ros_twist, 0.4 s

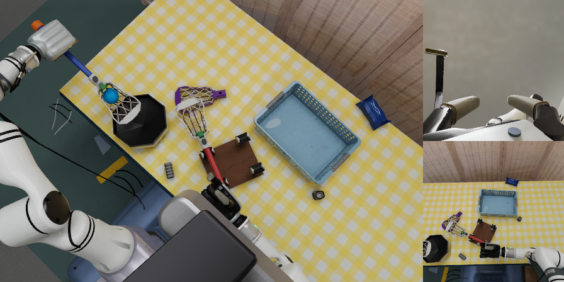R 277 35 248, 7 35 93, 26 90 -36, 33, tips -10 73 129, -9 129 136, -15 89 80, -33 88 75, -52 93 72. L 280 652 196, 0 31 -95, 100 2 0, 16, tips -7 80 127, -5 122 135, 5 90 80, 22 91 75, 41 97 72. Camera 210 -18 1110, 17 16 -97, 67 -74 0

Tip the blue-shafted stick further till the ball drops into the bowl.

right_twist: {linear: {x: 0.000, y: 0.000, z: 0.000}, angular: {x: 0.00, y: 0.00, z: 0.00}}
right_gripper: {position: 0.038}
right_thumb: {thumb_x: 0.000, thumb_y: 0.000, thumb_z: 0.000}
right_index: {index_x: 0.000, index_y: 0.000, index_z: 0.000}
right_middle: {middle_x: 0.000, middle_y: 0.000, middle_z: 0.000}
right_ring: {ring_x: 0.000, ring_y: 0.000, ring_z: 0.000}
right_little: {little_x: 0.000, little_y: 0.000, little_z: 0.000}
left_twist: {linear: {x: 0.002, y: -0.070, z: 0.093}, angular: {x: 0.52, y: 0.01, z: 0.01}}
left_gripper: {position: 0.000}
left_thumb: {thumb_x: 0.000, thumb_y: 0.000, thumb_z: 0.000}
left_index: {index_x: 0.000, index_y: 0.000, index_z: 0.000}
left_middle: {middle_x: 0.000, middle_y: 0.000, middle_z: 0.000}
left_ring: {ring_x: 0.000, ring_y: 0.000, ring_z: 0.000}
left_little: {little_x: 0.000, little_y: 0.000, little_z: 0.000}
